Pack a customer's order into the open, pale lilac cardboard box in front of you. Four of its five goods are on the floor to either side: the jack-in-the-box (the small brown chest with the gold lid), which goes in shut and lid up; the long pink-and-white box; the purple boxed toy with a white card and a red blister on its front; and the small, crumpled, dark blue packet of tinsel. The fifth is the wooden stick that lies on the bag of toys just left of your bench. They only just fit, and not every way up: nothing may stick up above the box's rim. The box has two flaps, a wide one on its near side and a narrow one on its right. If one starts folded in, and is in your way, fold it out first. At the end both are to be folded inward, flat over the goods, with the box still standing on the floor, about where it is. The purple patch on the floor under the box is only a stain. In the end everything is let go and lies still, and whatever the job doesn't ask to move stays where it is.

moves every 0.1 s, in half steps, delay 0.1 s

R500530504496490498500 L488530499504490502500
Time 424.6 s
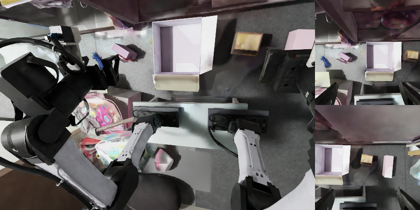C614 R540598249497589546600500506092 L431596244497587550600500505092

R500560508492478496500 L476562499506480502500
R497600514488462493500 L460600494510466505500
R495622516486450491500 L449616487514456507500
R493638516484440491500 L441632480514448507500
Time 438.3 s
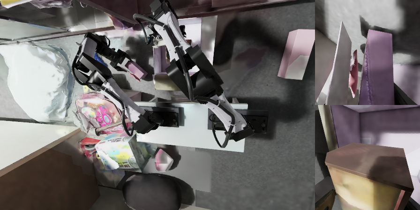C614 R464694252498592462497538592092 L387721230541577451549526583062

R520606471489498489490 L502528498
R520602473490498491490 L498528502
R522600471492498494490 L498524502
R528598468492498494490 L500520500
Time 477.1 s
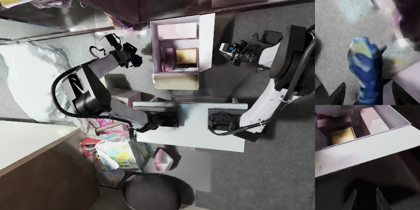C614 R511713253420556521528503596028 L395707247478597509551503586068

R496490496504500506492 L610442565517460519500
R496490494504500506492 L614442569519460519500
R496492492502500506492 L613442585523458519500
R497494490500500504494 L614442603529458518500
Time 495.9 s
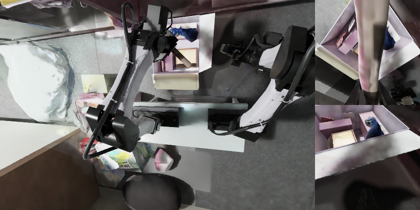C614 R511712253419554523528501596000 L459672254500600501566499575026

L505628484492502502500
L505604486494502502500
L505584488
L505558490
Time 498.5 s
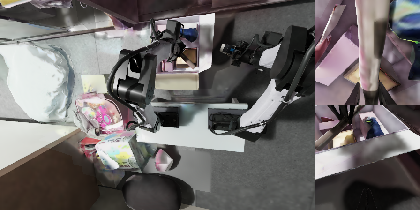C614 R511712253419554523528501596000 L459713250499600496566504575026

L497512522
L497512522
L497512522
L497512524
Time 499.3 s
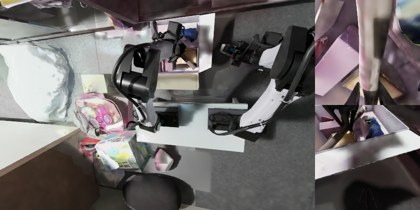C614 R511712253419554523528501596000 L459718250499600495566504575026

L499500524
L499500524
L499500524
L501500522
L501500516
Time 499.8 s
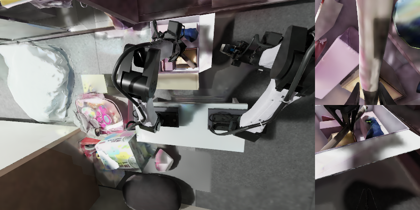C614 R511712253419554523528501596000 L459718251498600496566504575026

L501500510
hold
L496496494
L496496494
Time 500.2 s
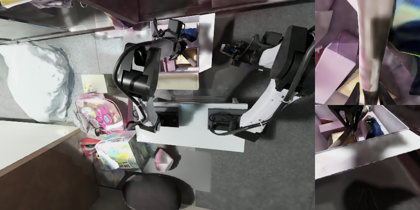C614 R511712253419554523528501596000 L459719254500600498567501574026

L496496494
L496496496
L496496496
L498496498
L498496498
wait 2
L500496498500500500514
L500498498500500500511
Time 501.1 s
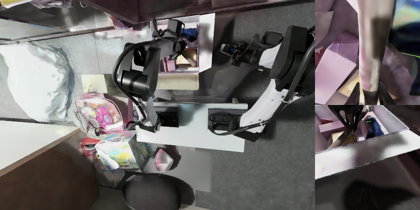C614 R511712253419554523528501596000 L459719253500600498567502574028

L500496498500500500506
hold
L500496502
L502496504
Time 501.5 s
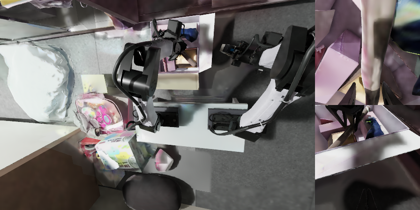C614 R511712253419554523528501596000 L459719253499600498567502574037

L501478510502500500505
L501462512502500500505
L503436516
L503422514
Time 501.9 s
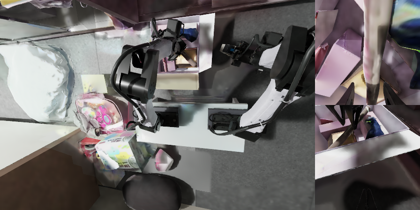C614 R511712253419554523528501596000 L459715252499600496567503574041

L493414510
L482416501
L451426481502500500505
L426434468502500500505
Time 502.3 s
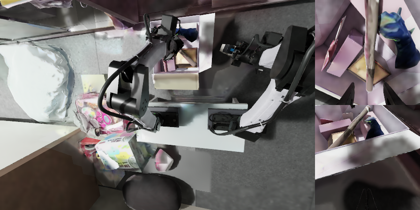C614 R511712253419554523528501596000 L457700253500600498566502575043

L398440460500502500506
L384442459
L375442477500508500506
L372442492500512500505
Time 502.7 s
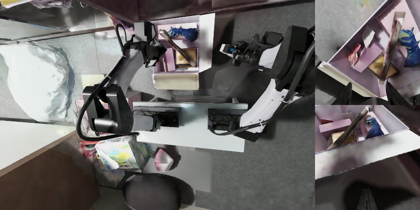C614 R511712253419554523528501596000 L439688246500600498562502578050

L381446519502514500505
L385444547508514502500
L405450554510514503500
L419464547506512502500
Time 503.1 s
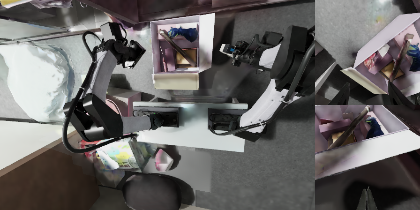C614 R511712253419554523528501596000 L419679246501600497563502578056

L444482533502512502500
L460498526500510500500
L479508515496506500500
L487512513
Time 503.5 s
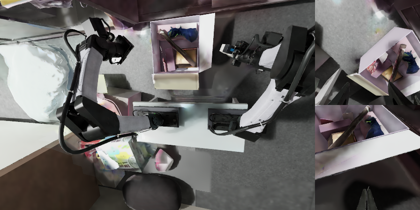C614 R511712253419554523528501596000 L411673250500600500565500576056

L491514512
L493512512
L493512512
L494510508
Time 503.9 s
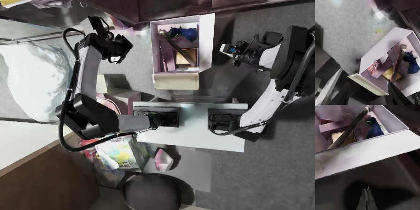C614 R511712253419554523528501596000 L410673251500600499566500575056

L496506506
L496502504
hold
hold
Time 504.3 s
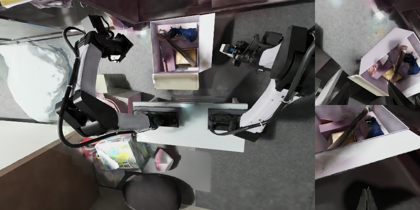C614 R511712253419554523528501596000 L409675252500600498566501575056

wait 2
R484526497
R466550492
R469550480492502502500
R452542465482502503500
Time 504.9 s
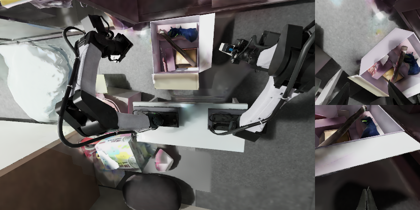C614 R509714255419553527528494596000 L409675252500600498566501575056

R447526477486502501500
R448498473484502503500
R458474465478504503500
R471446478482506501500
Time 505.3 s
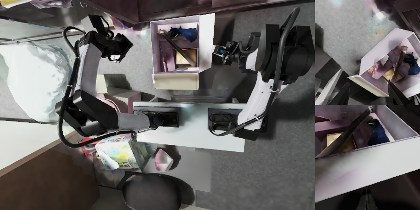C614 R501716253418552524526497596000 L409675252500600498566501575056

R472422502494504498500
R455424507496502494500
R440440496493504488500
R426468490489504483500
